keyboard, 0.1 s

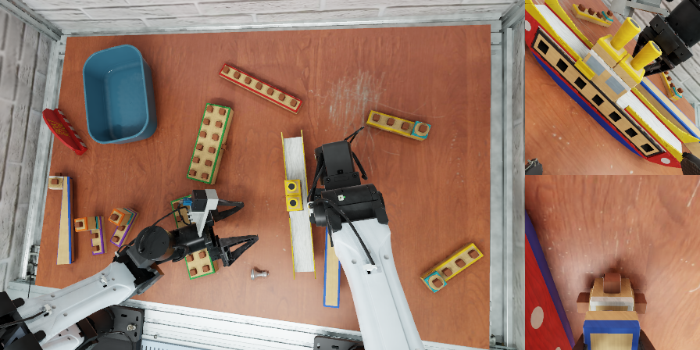R 47 638 -7, -1 100 0, 100 1 -6, 31. L -141 613 -39, 90 30 31, 43 -62 -66, 93. Camera 696, -16 98 10, 99 17 0

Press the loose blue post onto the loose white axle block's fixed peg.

R> r1 x31
